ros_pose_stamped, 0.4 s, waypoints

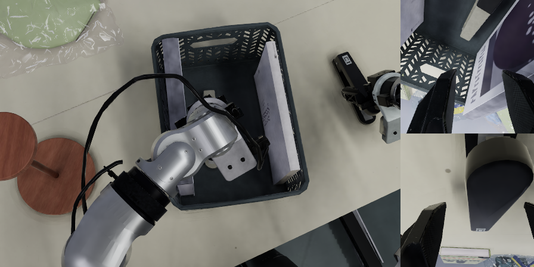R 310 -359 41, 45 -3 -89, 3 100 -2, 66. L 336 -56 170, 33 -15 -93, -10 98 -19, 36. Camera 151 37 833, 24 -10 -97, -39 -92 0
right_pose: {position: {x: 0.3102, y: -0.3594, z: 0.0406}, orientation: {x: 0.012, y: 0.972, z: -0.012, w: 0.233}}
right_gripper: {position: 0.0663}
left_pose: {position: {x: 0.3357, y: -0.0561, z: 0.1696}, orientation: {x: -0.065, y: 0.980, z: -0.087, w: 0.165}}
left_gripper: {position: 0.0364}

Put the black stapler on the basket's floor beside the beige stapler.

right_pose: {position: {x: 0.3151, y: -0.3610, z: 0.0250}, orientation: {x: 0.017, y: 0.971, z: -0.010, w: 0.236}}
right_gripper: {position: 0.0491}
left_pose: {position: {x: 0.3208, y: -0.0309, z: 0.1991}, orientation: {x: -0.202, y: 0.952, z: -0.192, w: 0.128}}
left_gripper: {position: 0.0368}
